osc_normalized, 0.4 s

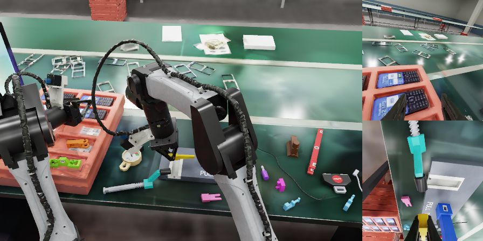R 316 41 116, 0 -21 -98, 99 12 -3, 11. L 465 328 161, 90 -40 -16, -37 -91 20, 48. Camera -262 -45 730, 76 8 -64, 10 -99 0

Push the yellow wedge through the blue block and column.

[0.259, 0.090, -0.182, 0.015, -0.034, -0.097, 1.00, 0.000, 0.000, 0.000, 0.000, 0.000, 0.000, -0.04]
